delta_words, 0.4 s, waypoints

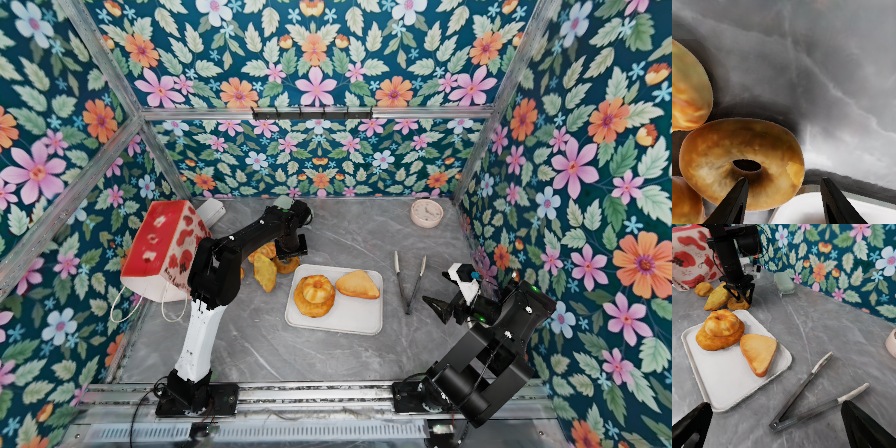R 260 670 335, -68 35 65, 70 1 72, 92. L -149 843 540, -1 99 12, 97 -2 23, 53. Camera 884, 0 77 63, 100 0 0

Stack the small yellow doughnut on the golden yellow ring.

R right 0 open 1 L left 2 down 21 cw 1 close 5
